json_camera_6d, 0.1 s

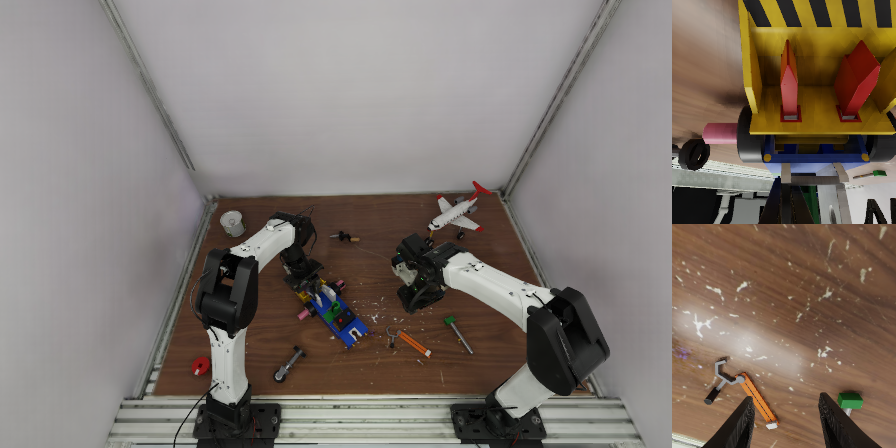R 213 217 847, -1 57 82, 89 -36 27, 51. L -60 203 878, 35 83 43, 75 -52 40, 6. Camera 879, -4 -64 -77
{"right": {"position": [0.213, 0.217, 0.847], "rotation": [-0.450, -0.737, 0.505, 0.893, -0.362, 0.267], "gripper": 0.051}, "left": {"position": [-0.060, 0.203, 0.878], "rotation": [-0.555, -0.188, 0.810, 0.755, -0.523, 0.395], "gripper": 0.006}}

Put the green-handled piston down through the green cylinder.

{"right": {"position": [0.287, 0.230, 0.849], "rotation": [-0.429, -0.574, 0.697, 0.897, -0.360, 0.256], "gripper": 0.050}, "left": {"position": [-0.060, 0.203, 0.878], "rotation": [-0.555, -0.189, 0.810, 0.755, -0.524, 0.394], "gripper": 0.000}}
